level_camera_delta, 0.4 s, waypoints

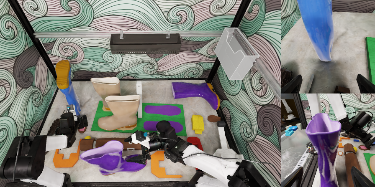R -63 680 254, -97 17 -16, -16 3 99, 84. L -397 824 505, -20 52 83, 98 5 21, 94. Camera 888, -1 77 64, 100 1 0

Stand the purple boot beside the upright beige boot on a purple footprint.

R500487498504500504501 L500500500
